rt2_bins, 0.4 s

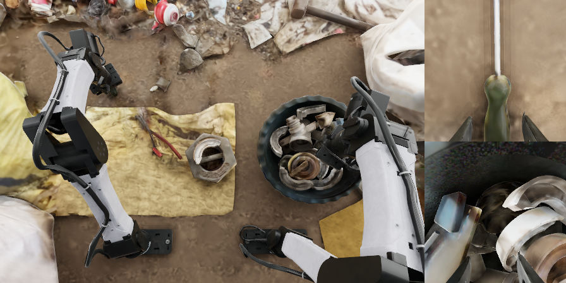R 261 -350 131, 6 -26 -96, -78 59 -20, 45. L 527 362 20, 27 18 -95, 54 -84 -1, 49. Camera 141 -2 710, 25 -2 -97, 0 -100 2

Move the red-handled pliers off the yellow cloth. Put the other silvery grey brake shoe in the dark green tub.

0 95 82 156 136 138 131 87 82 91 158 132 122 138 116
